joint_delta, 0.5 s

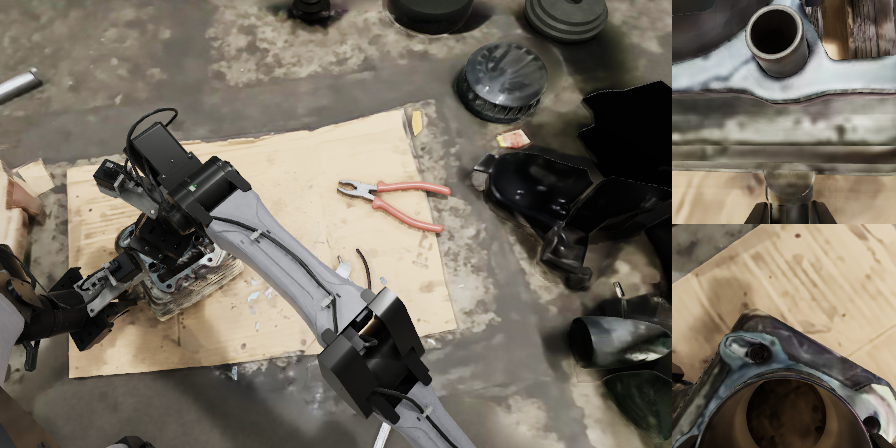R joints 51 146 144 -57 -14 -17, 346 272 114, 11 55 -83, 96 -29 -6, 81. L joints 41 87 45 -40 33 90, 248 329 46, 42 -35 -84, -75 -65 -11, 23. Camera 60 -12 821, 40 3 -91, 8 -100 0

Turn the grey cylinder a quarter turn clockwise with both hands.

R488381375573560578459 L443526633393513552477
